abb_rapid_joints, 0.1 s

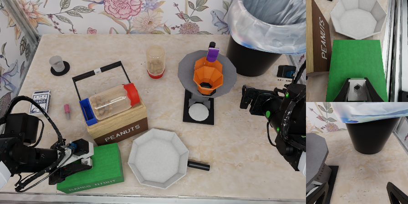R joints 0 69 33 10 1 6, 372 -305 157, 89 -1 -45, -6 -99 -10, 95. L joints 5 58 36 -61 43 80, 158 204 106, 15 -67 -73, -97 -22 0, 24. Camera 3 -1 710, 51 3 -86, 3 -100 -2
T_ROB_R: MoveAbsJ [-0.1,69.2,32.7,9.5,0.6,6.4], vmax, fine, tool0;
T_ROB_R: g_MoveTo 95.0;
T_ROB_L: MoveAbsJ [5.3,58.3,35.6,-61.4,43.1,80.3], vmax, fine, tool0;
T_ROB_L: g_MoveTo 24.1;

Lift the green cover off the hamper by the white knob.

T_ROB_L: MoveAbsJ [5.5,58.6,34.6,-60.9,44.1,81.1], vmax, fine, tool0;
T_ROB_L: g_MoveTo 12.8;
